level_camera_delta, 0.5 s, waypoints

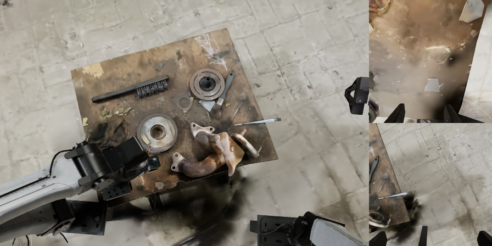R 376 525 221, 3 87 49, 100 0 -6, 95. L -161 790 86, 2 100 1, 31 1 -95, 42. Camera 844, 1 96 29, 100 -1 0

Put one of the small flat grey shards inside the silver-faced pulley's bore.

R486516514497503501500 L497511494498501503500
